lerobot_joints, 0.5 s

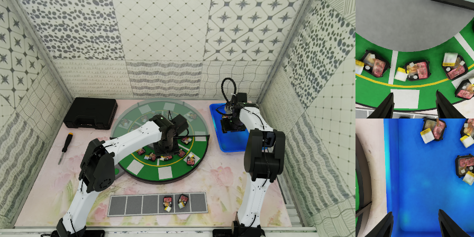R joints -5 117 94 -47 -4 -11, 469 -335 80, 31 4 -95, 13 -99 0, 61. L joints -48 130 117 -73 -5 -60, 322 -25 86, 10 -1 -100, 22 -98 3, 56. Camera -110 -61 874, 63 -1 -77, -1 -100 1
{"right_j1.pos": -4.8, "right_j2.pos": 117.1, "right_j3.pos": 93.8, "right_j4.pos": -47.2, "right_j5.pos": -4.0, "right_j6.pos": -11.5, "right_grip.pos": 66, "left_j1.pos": -47.7, "left_j2.pos": 129.6, "left_j3.pos": 117.4, "left_j4.pos": -72.9, "left_j5.pos": -4.8, "left_j6.pos": -60.0, "left_grip.pos": 62}

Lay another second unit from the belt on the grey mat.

{"right_j1.pos": -12.3, "right_j2.pos": 127.9, "right_j3.pos": 107.8, "right_j4.pos": -49.5, "right_j5.pos": -8.7, "right_j6.pos": -20.7, "right_grip.pos": 67, "left_j1.pos": -46.8, "left_j2.pos": 131.6, "left_j3.pos": 121.2, "left_j4.pos": -77.1, "left_j5.pos": -5.2, "left_j6.pos": -59.2, "left_grip.pos": 61}
